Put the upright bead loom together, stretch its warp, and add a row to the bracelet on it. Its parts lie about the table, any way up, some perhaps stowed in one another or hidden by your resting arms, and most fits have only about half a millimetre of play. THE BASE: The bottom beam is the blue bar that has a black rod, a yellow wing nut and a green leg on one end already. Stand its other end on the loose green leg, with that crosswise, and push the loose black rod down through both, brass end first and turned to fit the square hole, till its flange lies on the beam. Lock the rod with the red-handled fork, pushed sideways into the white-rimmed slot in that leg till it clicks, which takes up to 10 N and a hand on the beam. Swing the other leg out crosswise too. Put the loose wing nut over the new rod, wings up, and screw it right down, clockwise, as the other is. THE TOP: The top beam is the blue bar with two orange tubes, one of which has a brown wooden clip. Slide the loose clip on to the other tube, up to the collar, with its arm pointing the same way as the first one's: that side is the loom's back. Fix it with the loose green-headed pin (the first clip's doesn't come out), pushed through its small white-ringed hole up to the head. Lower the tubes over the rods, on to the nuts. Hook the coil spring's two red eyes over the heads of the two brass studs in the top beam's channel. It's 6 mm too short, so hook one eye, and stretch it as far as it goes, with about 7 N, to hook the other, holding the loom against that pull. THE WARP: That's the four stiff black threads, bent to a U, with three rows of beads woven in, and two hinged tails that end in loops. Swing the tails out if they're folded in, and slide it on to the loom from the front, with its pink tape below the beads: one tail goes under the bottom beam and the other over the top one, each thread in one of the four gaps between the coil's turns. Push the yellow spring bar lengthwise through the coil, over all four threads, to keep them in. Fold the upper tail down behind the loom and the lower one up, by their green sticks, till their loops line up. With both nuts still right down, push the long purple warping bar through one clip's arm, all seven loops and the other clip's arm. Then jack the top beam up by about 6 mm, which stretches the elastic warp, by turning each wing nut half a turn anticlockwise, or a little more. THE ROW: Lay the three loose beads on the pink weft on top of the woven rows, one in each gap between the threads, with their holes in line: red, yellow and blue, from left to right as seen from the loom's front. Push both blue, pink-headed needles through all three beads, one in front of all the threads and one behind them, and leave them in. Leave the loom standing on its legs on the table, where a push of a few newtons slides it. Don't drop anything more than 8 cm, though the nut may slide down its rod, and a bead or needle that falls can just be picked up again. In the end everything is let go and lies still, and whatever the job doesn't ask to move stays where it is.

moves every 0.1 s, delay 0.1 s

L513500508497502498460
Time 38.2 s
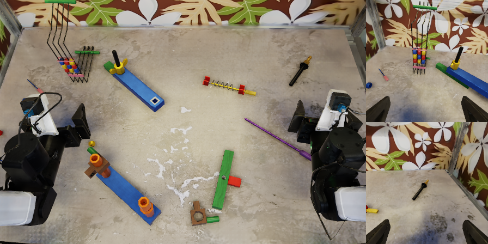C562 R586654340521521595598494479094 L430654338497519598599491505093

L526499516493504496460
L532497521492506495462
L534494521491505494482
L534497517488504494490
L536499515487504494500
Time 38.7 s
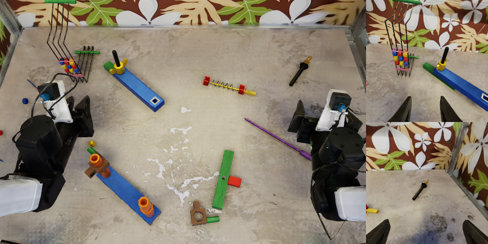C562 R586654340521521595598494479094 L441652344506526596599487497037

L537496511486503495500
L537495508486502495500
L538495505485503496500
L537491500486502497500
L536489496486502498500
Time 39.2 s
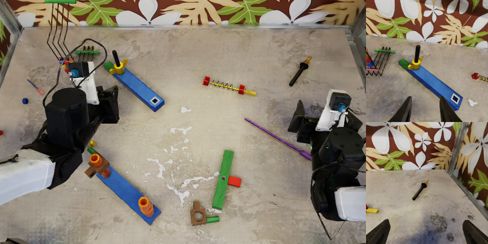C562 R586654340521521595598494479094 L459649349517539591597480490036

L536489493485502498500
L534486488486502499500
L532484485486501500500
L531484481486501501500
L528484477486501501500
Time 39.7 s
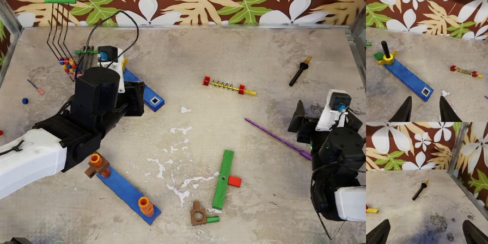C562 R586654340521521595598494479094 L476643346525552582596475486036

L526485475487501502500
L523489474487500503500
L524495472488500504500
L525502471488500505500
L521509473488500506500
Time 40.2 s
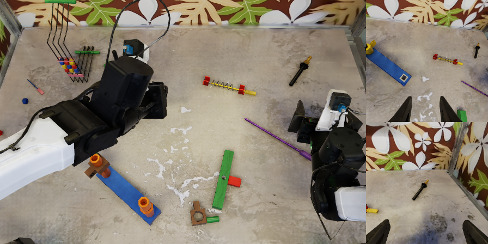C562 R586654340521521595598494479094 L490635337530562573595473484036

L520518474489499507500
L519520475490499507500
L522521475491499506500
L522521475492499506500
L522521475493499506500
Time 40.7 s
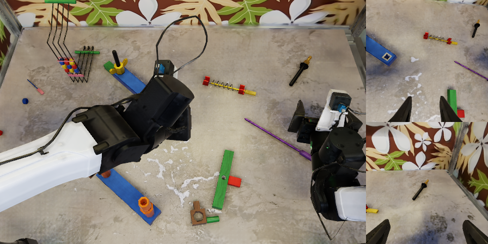C562 R586654340521521595598494479094 L502643325529573562596477482036

L521521475494499506500
L513513484497498505500
L511513483497498505500
L512514481498499506500
L518518474497500507500
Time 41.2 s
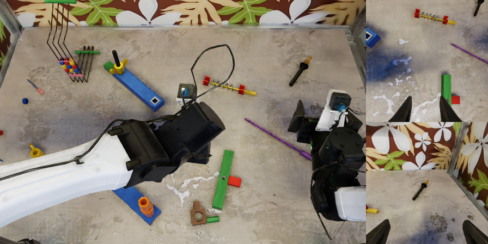C562 R586654340521521595598494479094 L510650315526580555596481481036

L513515481498500506500
L510516480498499507500
L509515479499498507500
L512518474499499508500
L509515479500499507500
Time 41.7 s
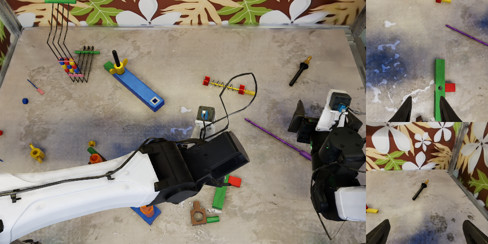C562 R586654340521521595598494479094 L518657305523584550596486477036

L506517480500499507500
L504516482501498507500
L506517481501499507500
L505515482501499507500
L502514488501499506500
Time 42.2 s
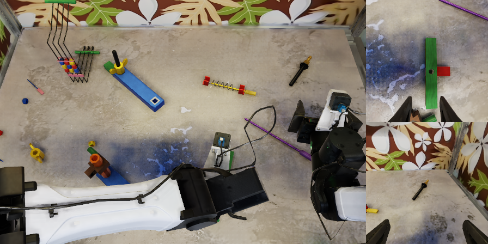C562 R586654340521521595598494479094 L523665294520586546596492474036

L500512494502498505500
L500511496502498505500
L500510496503499505500
L500509497503499504500
L500507498503499504500
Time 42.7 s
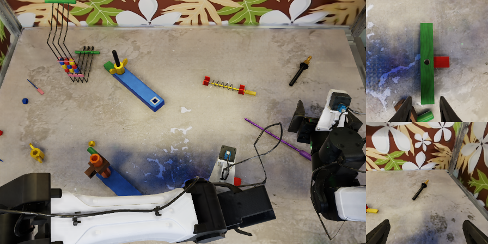C562 R586654340521521595598494479094 L524670290517588545596495473036

L500507498503499504500
L501508498503499504500
L501507498503499503500
L501504501503498502500
L500501503503498502500
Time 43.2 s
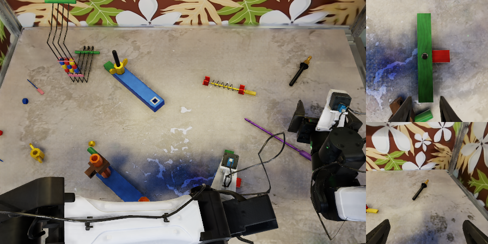C562 R586654340521521595598494479094 L524673287515588545596498473036

L500500504503498502500
L500500504503499502500
L499500503503499502500
L499500503503499502500
L499500503502499502500
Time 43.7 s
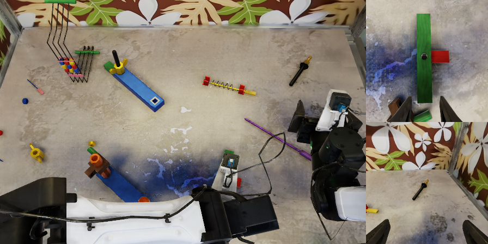C562 R586654340521521595598494479094 L525673288515588546596498473036

hold
L497500500
L497501500
L497501499
hold
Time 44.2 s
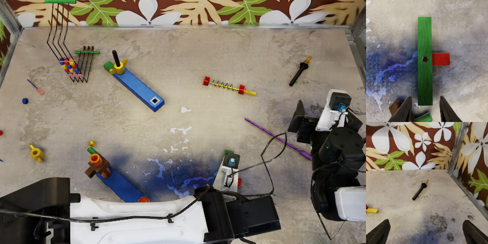C562 R586654340521521595598494479094 L525673288513587548597499474036

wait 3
L500503501
L500505503
L499507505
L500510506
L501511506
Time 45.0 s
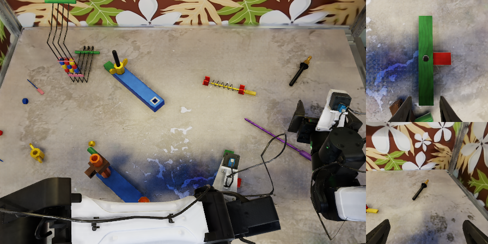C562 R586654340521521595598494479094 L525673288513587547597500474036

L500512506
L499512507
L498512507
L498512507
L498513507500500501500
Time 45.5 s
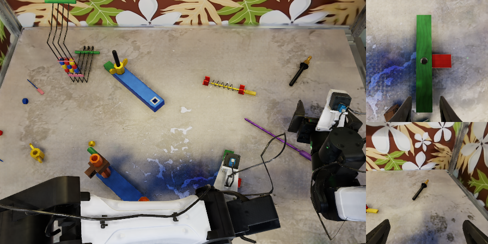C562 R586654340521521595598494479094 L525676290513587548597499474036

L498513507
L498513507
L499512507
L499512507
L498512507
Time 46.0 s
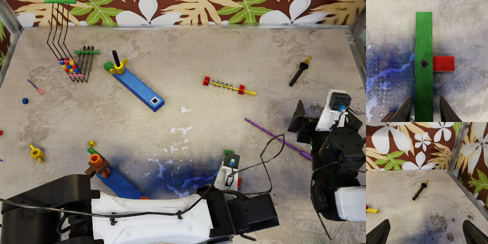C562 R586654340521521595598494479094 L526679291513587548597500475036

L498512507
L498513507
L498512507
L497510506
L497508505
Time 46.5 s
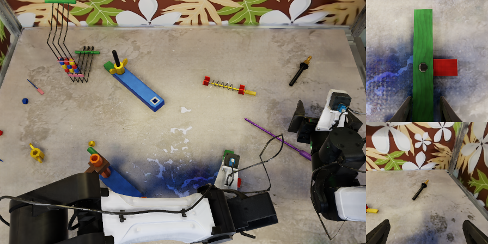C562 R586654340521521595598494479094 L526682292512587548597500475036

L497506504
L497506503
L497506503
L496506503
L497505502
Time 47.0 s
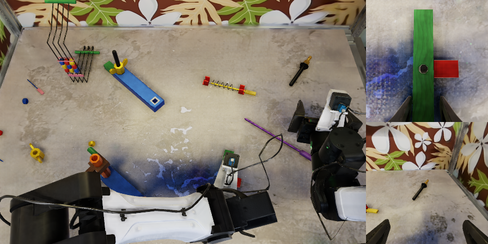C562 R586654340521521595598494479094 L526682293513587548597500475036

L499503502
hold
L500502499
L499502498
L499502498
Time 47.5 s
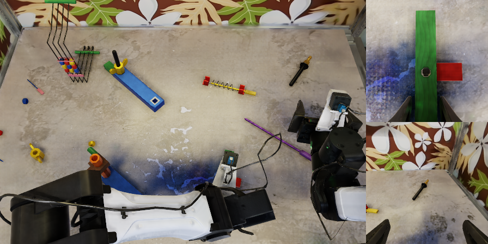C562 R586654340521521595598494479094 L526683293513587549597500474036

L499502498
L499502498
L499502498
L499502498
L500501499
L500500500
L500500500500500500464
L500500500500500500464
L500500499500500500478
L500500499500500500477
L500500499500500500477
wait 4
R489504505497493498460 L497489506
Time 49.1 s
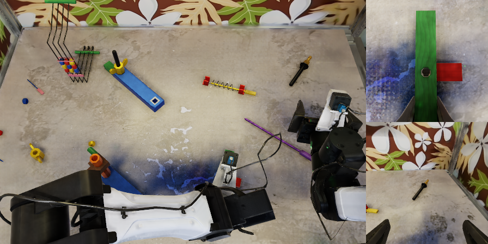C562 R586654340521521595598494479094 L526683294513586549597500474024

R479508510493486496460 L495479512
R470511514490480494461 L491474523
R466512516489477493481 L488469534
R465514513489476493490 L487468543
R465516509488476493500 L489469545502501497490
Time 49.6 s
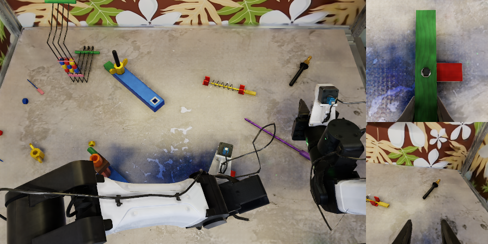C562 R579655344507527596599488496037 L521682300509588547597503476024

R471514505490480495500 L496470537503503496490
R471512504491480495500 L499471538504504495490
R470511502491480496500 L501472541504504494490
R472509502493481496500 L503472539504503493490
R469509501492479497500 L502476543505502493490
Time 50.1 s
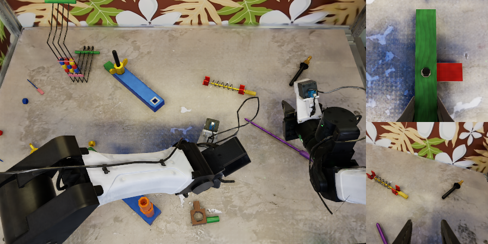C562 R570659346487537592597483520037 L513681313506589545597505476024

R465510499492476497500 L503481544505503493490
R462510497492473497500 L506489542506503493490
R460510494492471498500 L507498540506503493490
R459513491492470499500 L511498528506503494490
R458514489492470500500 L513494518505503495490
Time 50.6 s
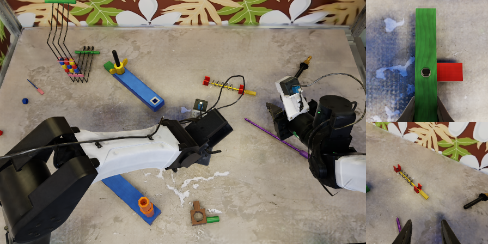C562 R559661347465544582587483546037 L509682326508589546597503476024

R459515486493469501500 L512492510503502496490
R459514484493469503500 L510492508503502497490
R461513482494469504500 L509492508503501497490
R462511480495469506500 L509492508503501497490
R463509478496469507500 L508492508502501497490
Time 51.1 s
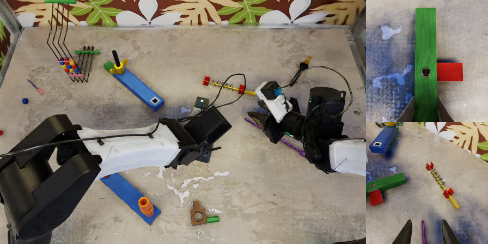C562 R547666344440550563567489573037 L510683328510588547597502474024

R464507477497470509500 L508492507502500497490
R466506477498472510500 L506493506502500497490
R469505479498475510500 L503493505
R473503481498479509500 L501494503
R477502485499483507500 L500495502
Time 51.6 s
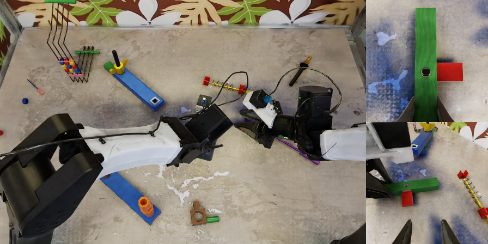C562 R537670338420545540544497590037 L512682329513587547596500473024

R481502488499487506500 L500495501
R484504490499489505500 L501496501
R485504492499491505500 L501496501
R486503494500492505500 L501496501
R485501495500492505500 L501496501
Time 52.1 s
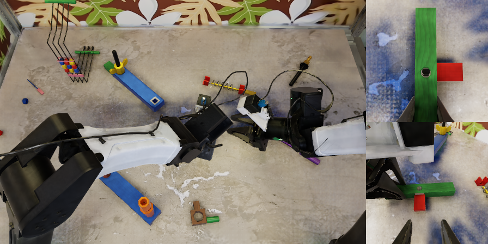C562 R533673336414542530533500594037 L512682329513587547596500474024

R487500496500493504500 L501496501
R489499496500494504500 L501496501
R492498496500495503500 L500496501
R494498496500496503500 L500497500
R494498496500496502500 L500497500
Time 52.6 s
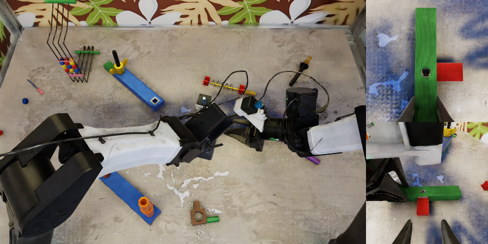C562 R530673335413540527530500595037 L512682330513587547596500474024

R494499496500496502500 L500497500
R494499496499496502500 L500497500
R495500496499497502500 L500497500
R497500497
R499501497
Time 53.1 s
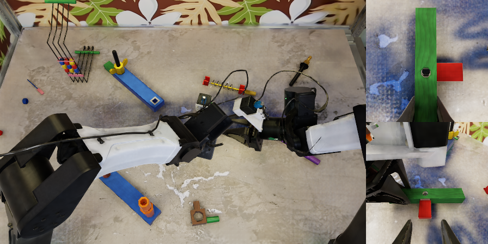C562 R529673335411539525527500596037 L512681330513587548596500474024

hold
hold
hold
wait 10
R496505501 L499503500
R493509503 L499504499498499500490
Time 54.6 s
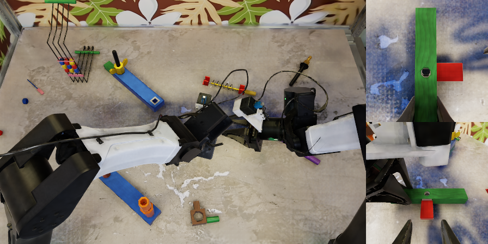C562 R529673334411538524526501596037 L512681330514587548596500474024

R489511504 L499505499497499500490
R488510507502501499500 L499507499496499501490
R491506510503502499500 L491518491492499504490
R493504512504502499500 L485527484489500507490
R495501513503503499500 L482533479487500508490
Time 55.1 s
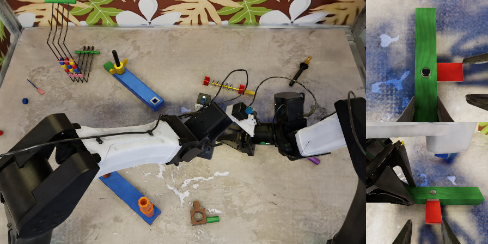C562 R525678333410539521524503597037 L512681329512587547596500474024

R495500513503503499500 L480538477486500509490
R496499512503503499500 L479541476485500510490
R497499512503502499500 L478542475485500510490
R497499512503502499500 L476545473484500511490
R498498511503502500500 L474547471483500512490
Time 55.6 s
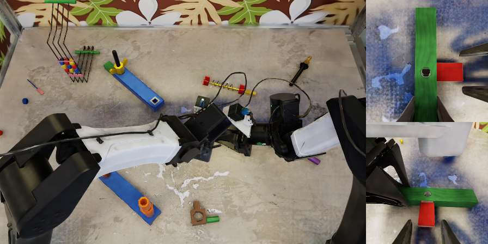C562 R523680334410539521524503597037 L510682328511589544596501473024

R498498510503502500500 L472549470483500513490
R498498510503503500500 L471550469482500514490
R498498509502502499500 L471550468482500514490
R497499509502502499500 L471550469482500514490
R495501510502502499500 L471550469482500514490
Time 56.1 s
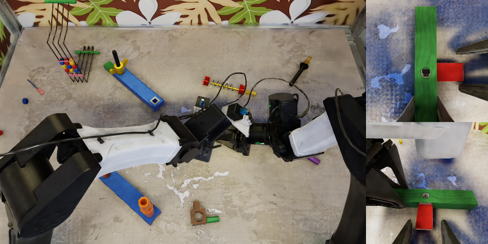C562 R523681334410538522524502597037 L510683327511589544596502473024

R495502510502503499500 L471550469482500514490
R497501510502503499500 L471550469482500514490
R499498510503503500500 L471550469482500514490
R500498510502503499500 L471550469482500514490
R500498509502503499500 L471550469482500514490
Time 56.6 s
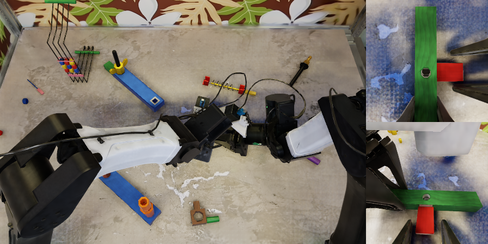C562 R521682334410539522524502597037 L510683327511589544596502473024

R500498509502502499500 L471550469482500514490
R500498509502502499500 L471550469482500514490
R500498508 L471550469482500514490
R500498505 L471550469482500514490
R501499503 L471550469482501514490
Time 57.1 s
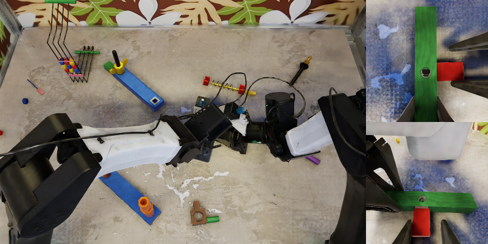C562 R521681336411539523525500597037 L510683327511589544596502473024

R501499503 L471550469482501514490
R501499503 L471550469482500514490
R501499503 L471550469482500514490
R501499503 L471550469482501514490
R501499503 L471550469482501514490
R501499503 L471550468482501514490
R501499502 L471550469482501514490
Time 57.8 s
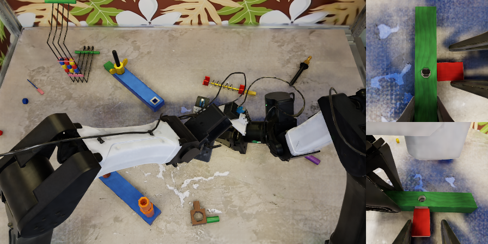C562 R521681336411539523525501597037 L510683328511589544597501474024

R501499502 L471550468482501514490
R501499502 L471550468482501514490
R500499502 L471550468482501514490
L471550468482501514490
L471550468482501514490
L471550468482501514490
L471550468482501514490
R499499499500501501500 L471550468482501514490
R497499497 L471550468482501514490
R497500496500501502500 L471550468482501514490
R496500494 L471550468482502514490
R497501493 L471550467482502514490
R498502493 L472550467482502514490
R499502493 L472550467482502514490
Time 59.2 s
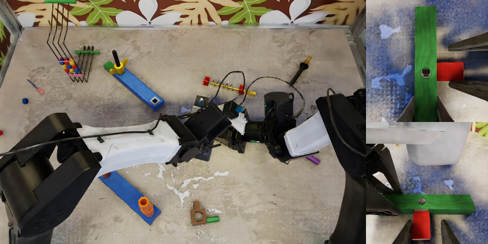C562 R520681337411538524526500596037 L510683328511589544597501475024

R499503492 L472550467482502514490
R499503492 L472550467482502514490
R499503492 L472550467482502514490
R500503493 L472550467482502514490
R500503493 L472550467482502514490
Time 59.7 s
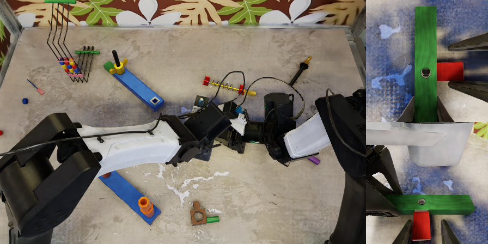C562 R520681337411537526527499596037 L510683328511589544597501475024

R499503493497499501500 L472550467482502514490
R499503494497499501500 L472550467482502514490
R499502495 L472550467482502514490
R499502496 L472550467482502514490
R499502496 L471550467482502514490
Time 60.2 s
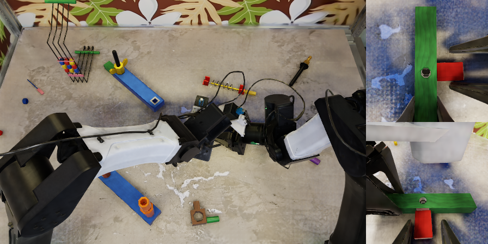C562 R520681336411537526528500596037 L510683328511589544597501475024

R499502496 L472550467482502514490
R499501497 L472550467482502514490
R499500498 L472550467482502514490
L472550467482502514490
L472550467482502514490
